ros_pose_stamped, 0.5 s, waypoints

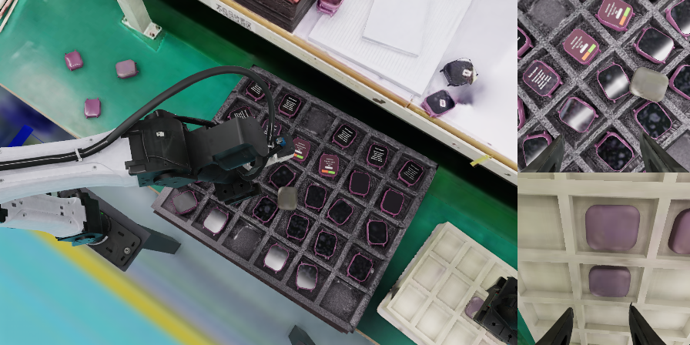R 312 -440 49, 4 -1 -100, -100 7 -4, 49. L 259 69 158, 36 -28 -89, -64 -77 -2, 67. Camera 118 -42 825, 21 14 -97, 56 -83 0
right_pose: {position: {x: 0.3124, y: -0.4400, z: 0.0494}, orientation: {x: -0.683, y: 0.730, z: -0.020, w: 0.011}}
right_gripper: {position: 0.0493}
left_pose: {position: {x: 0.2588, y: 0.0689, z: 0.1584}, orientation: {x: 0.913, y: -0.333, z: 0.224, w: 0.072}}
left_gripper: {position: 0.0667}

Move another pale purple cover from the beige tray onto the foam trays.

right_pose: {position: {x: 0.3073, y: -0.4456, z: 0.0353}, orientation: {x: -0.682, y: 0.732, z: -0.006, w: 0.005}}
right_gripper: {position: 0.0486}
left_pose: {position: {x: 0.2523, y: -0.0001, z: 0.1481}, orientation: {x: 0.848, y: -0.468, z: 0.219, w: 0.118}}
left_gripper: {position: 0.0664}
